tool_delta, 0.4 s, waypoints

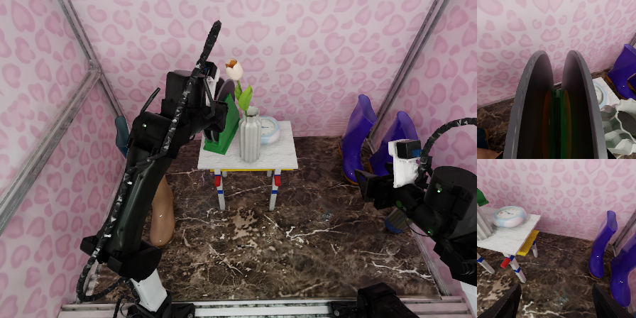R 305 477 352, -21 34 91, 97 0 23, 75. L -66 418 516, 30 46 84, 94 -1 -33, 48. Camera 892, -2 77 64, 100 2 0

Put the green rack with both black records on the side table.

R500500500500500500501 L495498523500497502488
